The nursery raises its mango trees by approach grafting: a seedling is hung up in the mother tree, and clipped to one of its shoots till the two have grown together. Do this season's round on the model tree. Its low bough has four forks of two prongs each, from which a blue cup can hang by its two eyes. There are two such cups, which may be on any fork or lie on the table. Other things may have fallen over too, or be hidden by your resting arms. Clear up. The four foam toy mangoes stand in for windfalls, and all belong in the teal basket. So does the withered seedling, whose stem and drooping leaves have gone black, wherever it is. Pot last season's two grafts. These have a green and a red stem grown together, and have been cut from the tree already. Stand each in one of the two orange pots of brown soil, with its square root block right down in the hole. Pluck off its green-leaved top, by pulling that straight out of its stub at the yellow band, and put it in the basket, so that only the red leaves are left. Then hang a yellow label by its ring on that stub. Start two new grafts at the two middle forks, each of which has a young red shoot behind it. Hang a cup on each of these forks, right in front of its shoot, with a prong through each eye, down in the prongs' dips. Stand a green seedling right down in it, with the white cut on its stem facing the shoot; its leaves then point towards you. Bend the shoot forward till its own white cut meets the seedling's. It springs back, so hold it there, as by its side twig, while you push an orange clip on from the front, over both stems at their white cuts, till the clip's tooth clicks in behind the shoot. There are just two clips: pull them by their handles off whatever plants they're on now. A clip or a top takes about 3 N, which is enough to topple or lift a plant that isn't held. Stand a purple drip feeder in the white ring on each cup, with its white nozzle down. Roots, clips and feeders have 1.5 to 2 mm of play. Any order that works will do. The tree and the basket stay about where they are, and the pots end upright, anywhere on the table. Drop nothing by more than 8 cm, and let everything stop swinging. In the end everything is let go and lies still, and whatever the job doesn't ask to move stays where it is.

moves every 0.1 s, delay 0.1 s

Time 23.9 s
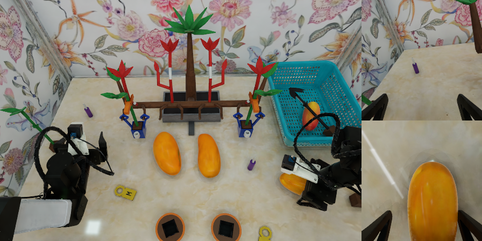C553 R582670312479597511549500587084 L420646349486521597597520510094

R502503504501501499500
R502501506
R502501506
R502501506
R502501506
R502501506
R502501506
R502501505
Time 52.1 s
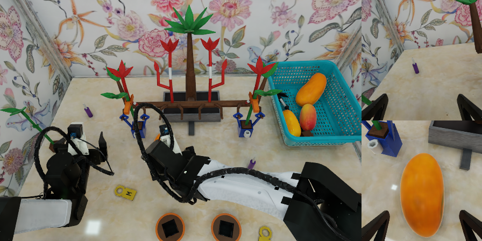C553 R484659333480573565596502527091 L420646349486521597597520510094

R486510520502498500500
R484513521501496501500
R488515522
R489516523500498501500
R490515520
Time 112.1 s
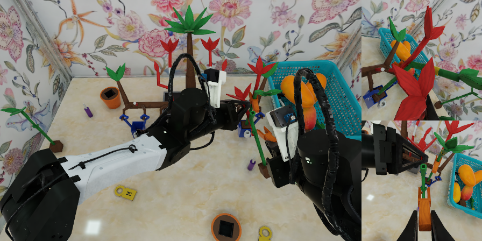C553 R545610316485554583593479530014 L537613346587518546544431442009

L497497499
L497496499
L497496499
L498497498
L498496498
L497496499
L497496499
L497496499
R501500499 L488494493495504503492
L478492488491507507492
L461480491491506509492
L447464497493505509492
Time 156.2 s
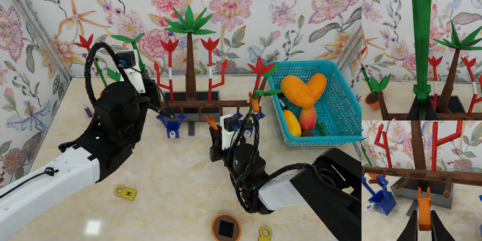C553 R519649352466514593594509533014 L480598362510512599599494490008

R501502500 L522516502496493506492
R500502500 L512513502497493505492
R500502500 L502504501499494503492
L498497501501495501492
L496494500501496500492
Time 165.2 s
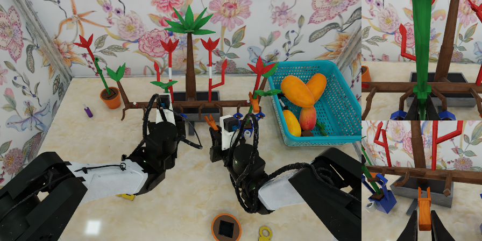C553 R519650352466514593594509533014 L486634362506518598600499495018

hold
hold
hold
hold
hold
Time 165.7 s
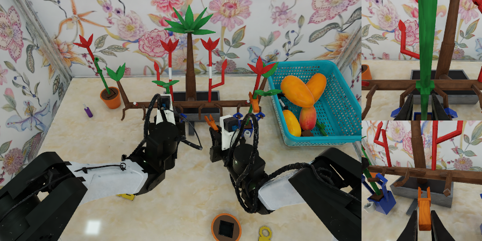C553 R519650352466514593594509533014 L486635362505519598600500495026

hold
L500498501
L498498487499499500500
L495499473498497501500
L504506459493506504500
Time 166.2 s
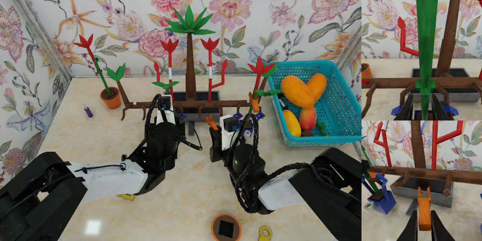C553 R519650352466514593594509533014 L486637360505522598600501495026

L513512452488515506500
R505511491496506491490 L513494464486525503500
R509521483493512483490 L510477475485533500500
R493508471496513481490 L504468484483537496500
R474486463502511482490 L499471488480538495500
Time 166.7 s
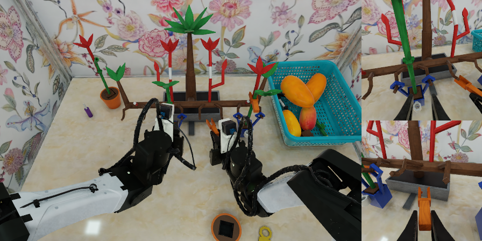C553 R518655348473523594596501527013 L487629347529533590595499469026

R462458464510512488490 L498478490477538493500
R460441471514515493490 L496485489474538492500
R460438488515520498490 L486497499470533488500
R460441500513523501490 L479504509467528485500
R465449513510523504490 L480510531469524482500
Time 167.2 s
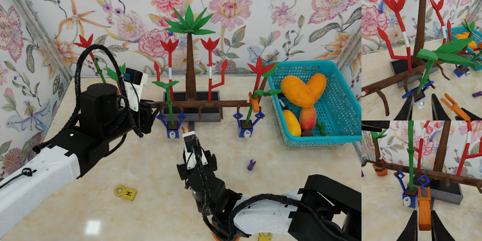C553 R495635337483508598598493517014 L475616355558547566581477446026

R469464519507521503490 L484514544471521480500
R484479520503517501490 L494511548478519481500
R492485520502513500490 L501506547485516483500
R499492512500509499490 L507501532492513486500
R501496507500506498490 L509500521495510489500
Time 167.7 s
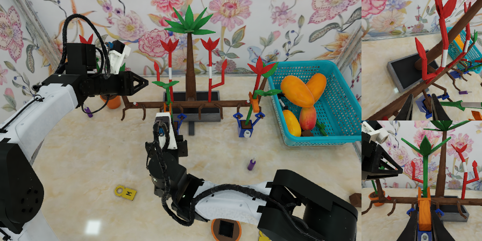C553 R484624344500499600600500500014 L467620381575550544566448446026

R502500503499504497490 L509500506496508493500
R502501503499502497490 L507498501498506495500
R500500500 L506499497498504496500
R499500498500500499490 L505500497499503497500
L504498497501503498500
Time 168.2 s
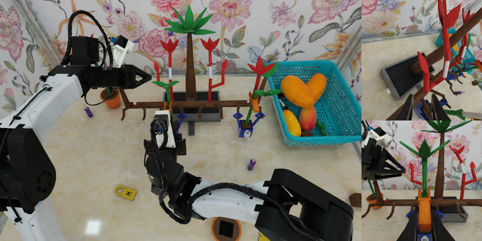C553 R485624344502499600600500498014 L469620382579548539561444445026

L503496498503503498500
L503497498503503498500
L503497498502503498500
L504497497502503498500
L504498497502503498500
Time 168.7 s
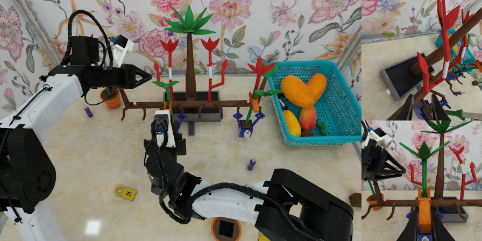C553 R485624344502499600600500498014 L469620383579548539561444445026

L504498497502503498500
L503498497502503498500
L503498497502503498500
L503498497501503498500
L504498496501503498500
L504498496501503498500
L503498496501503498500
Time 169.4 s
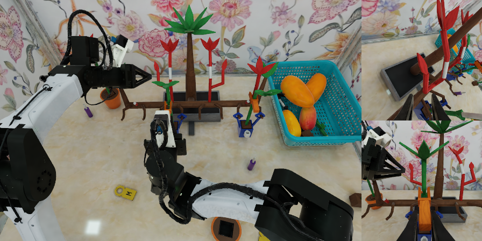C553 R485624344502499600600500498014 L469620383579547539561444444026

L503498497501503498500
L503498497501503498500
L504498496501503499500
L515502503502504497500
L527505510503505496500
L529511514502504497500
L530517516501503499500
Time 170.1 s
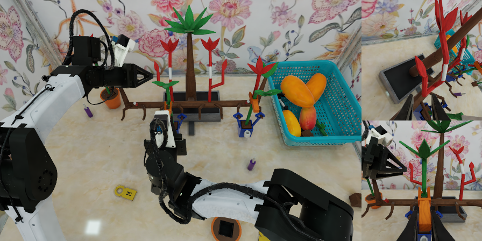C553 R485624344502499600600499498014 L472621384580546539560444443026

L519512512
L508503510
L502497507504499499500
L501495507504500499500
L498496505503499500500
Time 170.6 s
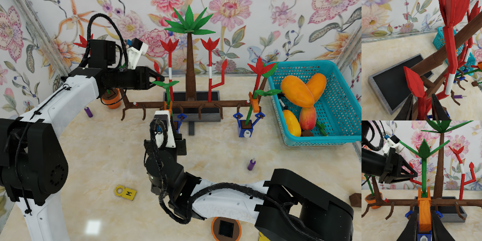C553 R485624344502499600600499498014 L478625386581546536558443442026

L495496502
L496496502
L497496501
L497496501
L498496501
L497496501
L497496501
L498496501
L498496501
L497496501
L497496501
L498496501
L498496501
L498496501
L498496501502500500474
L497496501502500500474
L498496501502500500490
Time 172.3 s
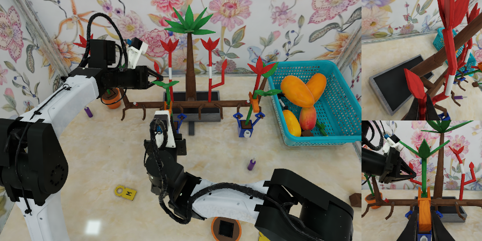C553 R485624344502499600600499498014 L478625386581546537559443442009

L498496501502500500492
L498496501502500500492
L498496501502500500492
L500482502516500500492
L503467502531501500492
L503465494540500500492
L503464488544500500492
L503464484547500500492
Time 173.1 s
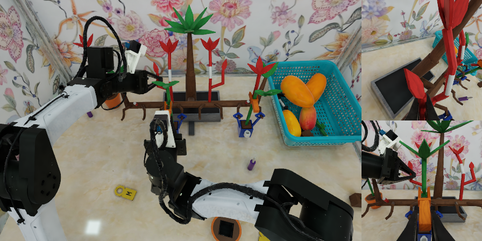C553 R485624344502499600600499498014 L478623381581537545558456432009

L502464481548500500492
L501469478546500500492
L501474475544500500492
L501488478536500500492
L502502480528500501492
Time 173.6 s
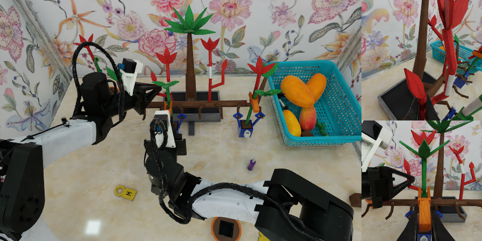C553 R485624344502499600600499498014 L478624371581515556558486420009

L501506485520500501492
L501510488513501501492
L501509492507501501492
L502508495504501500492
L502507496
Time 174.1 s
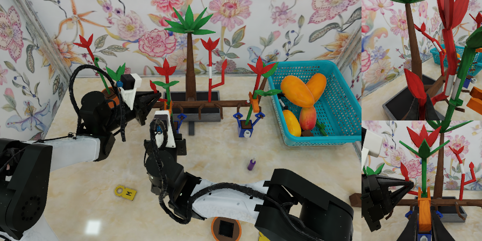C553 R485624344502499600600499498014 L478625367581505558558500419009

L502507497
L501503499
L500498501
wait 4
R500491505498499502490
R499482510497498505490
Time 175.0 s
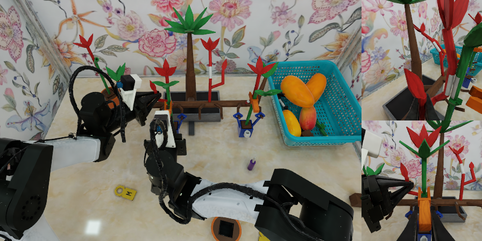C553 R485625344502500600600499498014 L478625367581505558558500419009

R497489513497498503490
R496492516498498502490
R498492515500499502490
R498493514
R497494510
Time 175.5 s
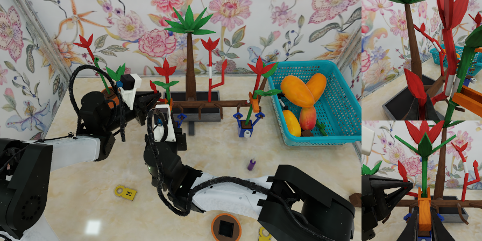C553 R485624348502503600600499498014 L478625367581506558558500418009

R496496507
R496498505
R496498505
R498498503500500501490
R499498501
R499498500
R499498501
R499498501
R499498501
R499498501
R499498501
R499498501
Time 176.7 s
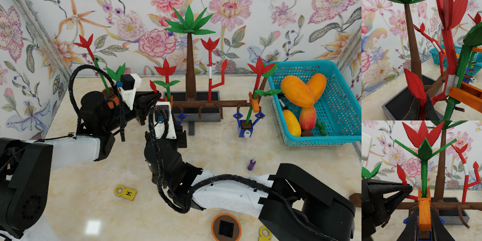C553 R485624349502503600600500498014 L478625367582505557557500418009

R499498501
R499498501
hold
hold
hold
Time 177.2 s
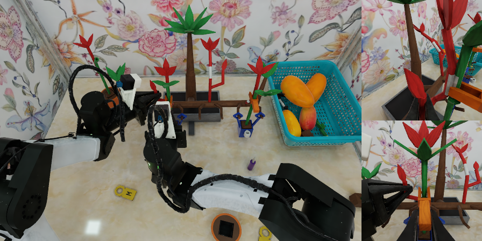C553 R485624349502503600600499498014 L478625367582505557557500418009

hold
R499501509 L506496483505504499492
R499503519499499501490 L512493465509509499492
R499504523 L511494466509509499492
R500505523 L511494470505510499492
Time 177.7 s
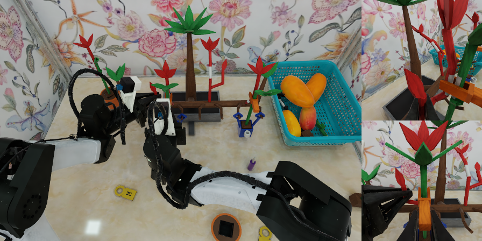C553 R485623352503503600600501497014 L478625365581502559558504419009

R501504523499499498490 L511493474502511499492
R502503529499499497490 L511493474502511499492
R500500525500498499490 L505493479502507499492
R499496521502496501490 L500493483503504500492
R504494514502496501490 L500498487501504500492
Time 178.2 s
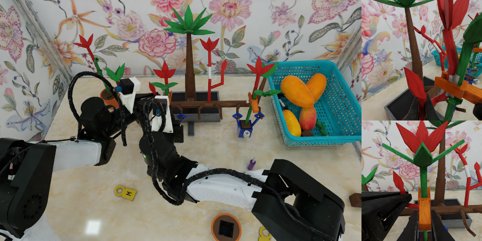C553 R484623353506503600600502494014 L477625366580502560560503420009

R508491507502497501490 L499502492500503500492
R507491504502497502490 L500500492500503500492
R506492502501496503490 L500499492501502501492
R506492502501497502490 L500499492
R506492502501497502490 L500499492
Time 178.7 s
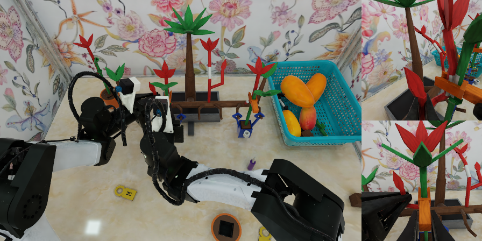C553 R484623353505502600600503495013 L477625366580502560560503420009

R506492502501497501490 L500499492
R506492502501497501490 L500499492
R505498504500497499490 L501499498498503501492
R503504506499497497490 L503499504495503501492
R503503506499497497490 L503499504495503501492
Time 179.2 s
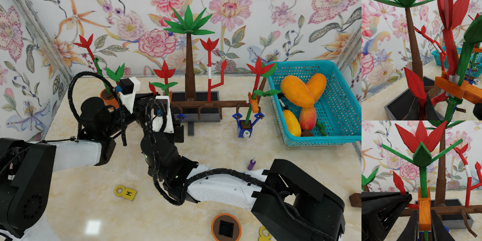C553 R484623353505502600600504495014 L477625366580502560560502420009

R503503505499497497490 L503499504496503501492
R504504503499498497490 L503500502497502501492
R504504503498498497490 L503500501
R504504502498498497490 L503500501
R504504502498498496490 L503500501
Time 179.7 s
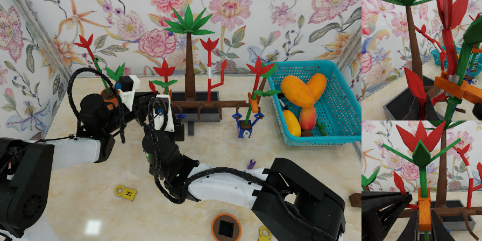C553 R484623354504502600600504496014 L477625367581503559559500419009

R504504502498498496490 L503500501
R504504502498498496490 L502500501
R503504502498498496490
R504504501498499496490
R504504501498499496490
R504504501498499496490
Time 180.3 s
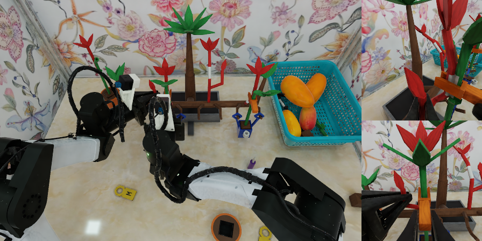C553 R484623354503502600600504497014 L477625367581504558558499419009

R504504501498499496490
R504504501498499496490
R504504500499499496490
R504504500499499497490
R504504500499499497490
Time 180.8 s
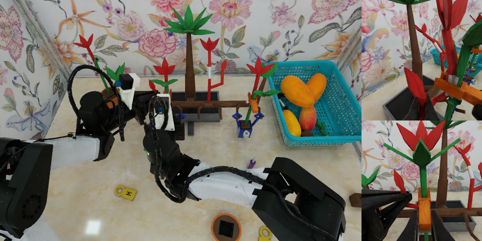C553 R484623355503502600600504497014 L477625367581505558558499419009

R504504500499499497490
R504504500499499497490
R504504500499499497490 L500500500
R504504500499499497490
R503503500499500497490
R503500500
R503498500
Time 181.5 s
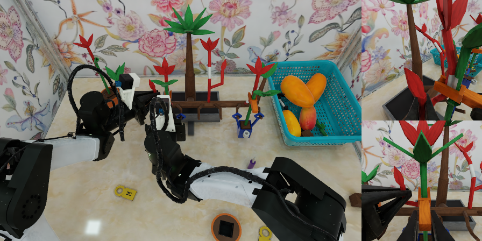C553 R484624355501503600600502499014 L477625367581505558558499419009

R503498500
R503498500
R503498500
R503498500
R503498500
R503498500
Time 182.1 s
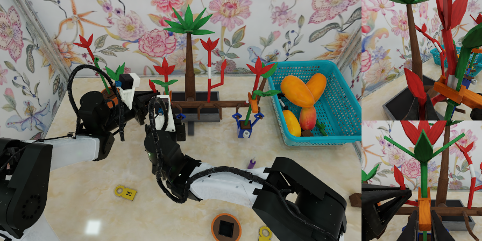C553 R484625355501503600600500499014 L477625367581505558558499419009

R503497500
R502497500
R502498500
R502498500
R499493500502501505490 L501500499500501499492
R496489500503502508490
R496489501503502508490 L501500499500502499522
R496488501503502507490 L501500499500502499522
R496489500503502507490 L501500499499501497517
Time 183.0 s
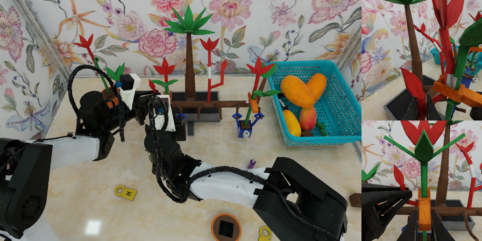C553 R485624355502503600600501498014 L478625366582505556556505417029

R496491499503501507490 L499500502495499495500
R496492498503501506490 L498501503493498494500
R496492498503501506490 L498501503492498493500
R495493498503501506490 L489496493493499493500
R496492498503501506490 L480492483494500493500
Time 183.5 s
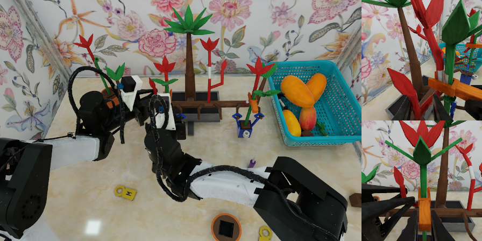C553 R485624355502503600600501498014 L478624366583505556555509417029

R496492498503501506490 L474493479494499493500
R496493498502501506490 L473496480493498493500
R496493498502501506490 L482502489492498492500
R496493498502501506490 L490508495489499492500
R496493498502501506518 L495510499488499492500
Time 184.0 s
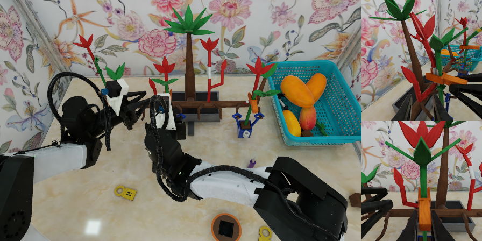C553 R485623355502503600600501498014 L471620360583502556555513418029

R496493498502501506518 L495510501488498492500
R496493498502501506515 L495510502488497492500
R495493498502501506500 L495510502488497492500
R494493498502501505500 L494511502487497492500
R495495498502500504500 L494511502487497492500
